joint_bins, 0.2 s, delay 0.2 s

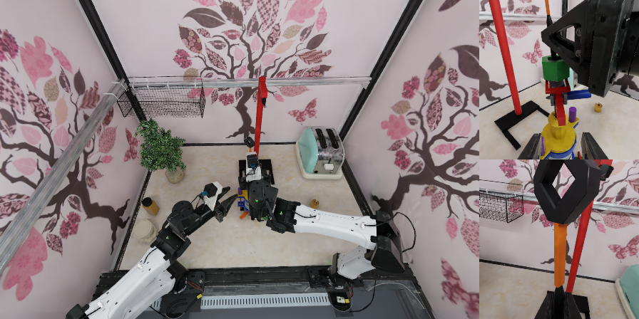R joints 67 89 71 17 63 -5, 300 14 371, 100 5 0, 5 -99 10, 7. L joints -36 39 28 9 14 0, 222 91 297, 64 -77 -3, -77 -64 -1, 34. Camera -127 63 894, 65 -1 -76, -3 -100 -1

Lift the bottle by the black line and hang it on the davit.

129 129 127 130 128 127 0 128 128 128 128 128 128 102
